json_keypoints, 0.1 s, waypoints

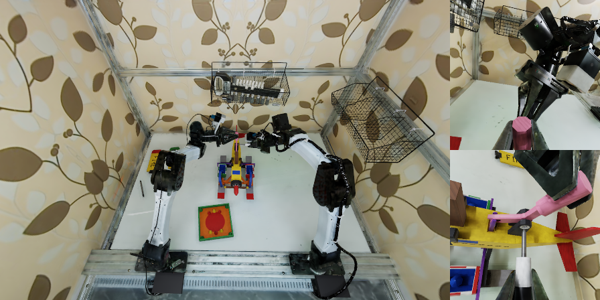R 472 -67 194, 30 75 -59, 91 -4 41, 13. L 489 5 245, -3 -100 7, -98 4 21, 15. Camera -124 31 871, 64 3 -77, 2 -100 -2
{"right": {"points": [435.6, -156.3, 264.9, 456.6, -65.9, 187.1, 486.7, -67.2, 200.7]}, "left": {"points": [491.6, 124.7, 236.3, 471.4, 5.8, 248.7, 505.7, 4.3, 241.4]}}

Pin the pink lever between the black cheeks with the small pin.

{"right": {"points": [437.2, -153.3, 266.7, 465.6, -63.1, 192.1, 483.7, -64.1, 200.4]}, "left": {"points": [491.8, 124.1, 237.3, 478.8, 4.8, 247.6, 498.4, 4.0, 243.3]}}
